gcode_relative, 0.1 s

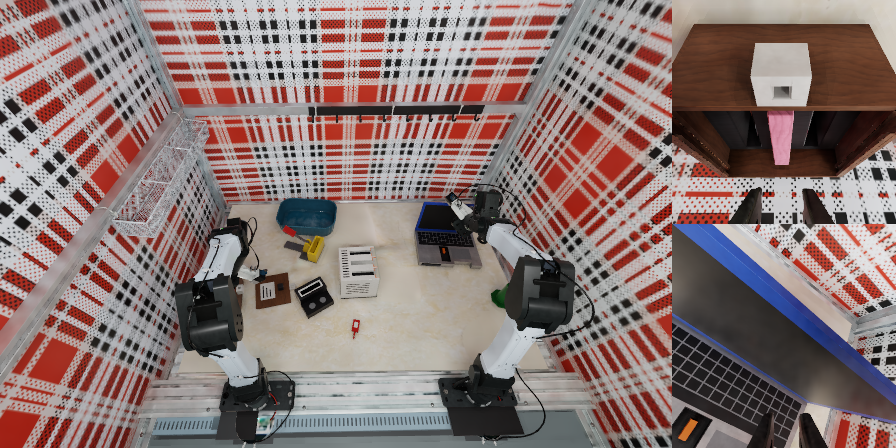R 510 -366 158, 73 -5 -68, 40 -78 48, 14. L 289 443 122, -5 50 -86, -99 -12 -2, 24. Camera -138 87 896, 65 -1 -76, -1 -100 0

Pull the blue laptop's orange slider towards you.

T1 G91 G1 X-3.6 Y4.6 Z-9.4 A4.0 B1.9 C-5.3 S13.2
T2 G91 G1 X0.0 Y0.0 Z0.0 A0.0 B0.0 C0.0 S22.6
